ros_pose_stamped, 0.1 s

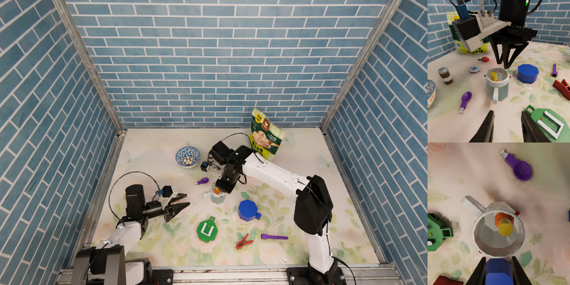R 309 17 115, 9 18 -98, 89 -46 0, 27. L 244 165 137, 36 -91 -19, -93 -38 2, 33. Camera -112 71 916, 63 -2 -77, -2 -100 1
right_pose: {position: {x: 0.3094, y: 0.0174, z: 0.1145}, orientation: {x: -0.851, y: -0.515, z: -0.087, w: 0.055}}
right_gripper: {position: 0.0274}
left_pose: {position: {x: 0.2442, y: 0.1647, z: 0.1366}, orientation: {x: 0.644, y: -0.426, z: 0.522, w: 0.362}}
left_gripper: {position: 0.0327}

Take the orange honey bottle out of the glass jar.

right_pose: {position: {x: 0.3205, y: 0.0244, z: 0.1278}, orientation: {x: -0.855, y: -0.493, z: -0.139, w: 0.084}}
right_gripper: {position: 0.0266}
left_pose: {position: {x: 0.2395, y: 0.1632, z: 0.1386}, orientation: {x: 0.638, y: -0.429, z: 0.523, w: 0.368}}
left_gripper: {position: 0.0337}
